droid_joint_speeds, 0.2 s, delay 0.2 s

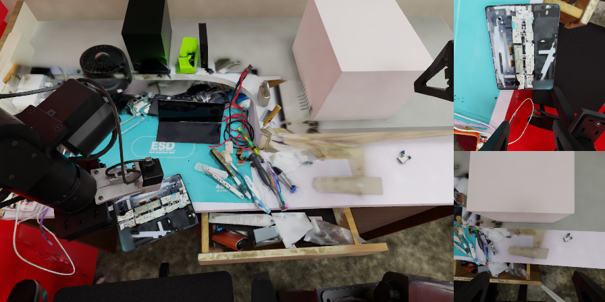R joints -13 77 100 -84 -6 -11, 277 -352 309, 48 1 -88, 0 -100 -1, 92. L joints -37 80 66 -72 3 37, 191 161 127, 1 -7 -100, -96 -29 1, 49. Camera 62 -5 553, 47 -9 -88, -10 -99 5

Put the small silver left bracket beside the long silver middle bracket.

[0.00, 0.00, 0.00, 0.00, 0.00, 0.00, 0.00, 0.00, 0.00, -0.01, 0.00, 0.00, 0.01, 0.46]
